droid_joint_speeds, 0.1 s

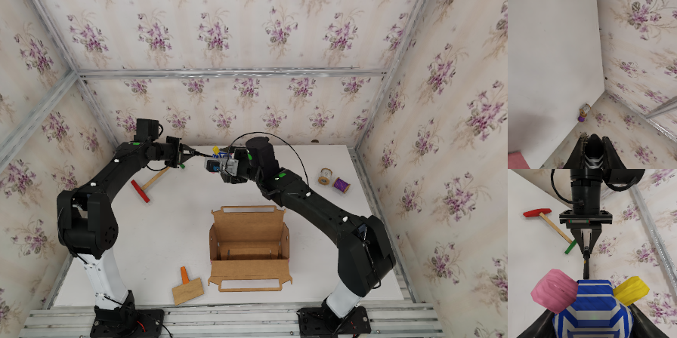R joints 35 94 78 -3 -14 -59, 392 29 299, 61 72 -33, 61 -16 78, 60. L joints -6 112 95 -28 34 -85, 508 156 214, 53 -62 -58, 65 -14 75, 16. Camera -141 -57 885, 65 -1 -76, -1 -100 1

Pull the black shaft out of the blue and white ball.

[0.01, 0.05, 0.01, 0.02, 0.02, 0.03, 0.79, 0.00, 0.00, 0.00, 0.00, 0.00, 0.00, 1.00]
